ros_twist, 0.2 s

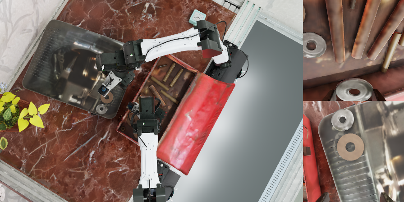R 332 23 163, 16 41 -90, 98 -14 11, 62. L 123 49 85, -7 -30 -95, 3 -95 30, 43. Camera 102 123 1292, 6 -10 -99, -86 -51 0

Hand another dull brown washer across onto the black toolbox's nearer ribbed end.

right_twist: {linear: {x: -0.003, y: -0.124, z: 0.028}, angular: {x: 0.70, y: 0.05, z: 0.09}}
right_gripper: {position: 0.061}
left_twist: {linear: {x: 0.047, y: 0.001, z: 0.079}, angular: {x: -0.69, y: 0.01, z: 0.00}}
left_gripper: {position: 0.031}
